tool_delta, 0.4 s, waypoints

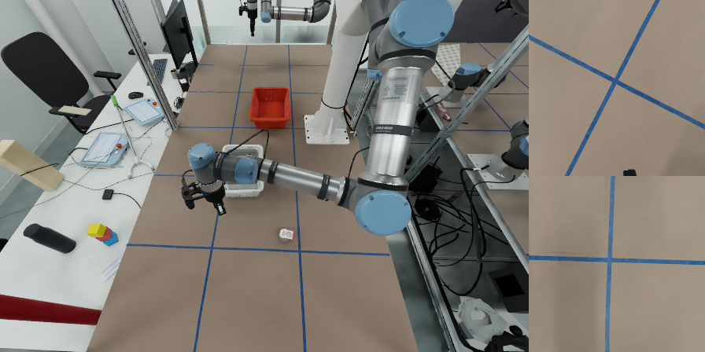R -104 778 1948, -3 100 6, 5 -6 100, 87. L -183 783 396, 2 100 -7, -42 7 90, 1. Camera 1022, -2 81 58, 100 2 0

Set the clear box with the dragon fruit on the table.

L443672514499502451499
